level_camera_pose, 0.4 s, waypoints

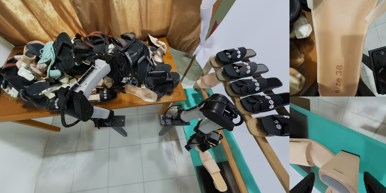R 402 867 32, 22 88 -42, -36 48 80, 79. L -118 620 367, 30 95 -9, -24 -1 -97, 54. Camera 917, 1 89 45, 100 -1 0
R601717258522588458464548580079 L470655342530595491476499403054

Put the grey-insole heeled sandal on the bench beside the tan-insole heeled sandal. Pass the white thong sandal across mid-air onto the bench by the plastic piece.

R596712265520592465452540578079 L470655342530595491476499403014
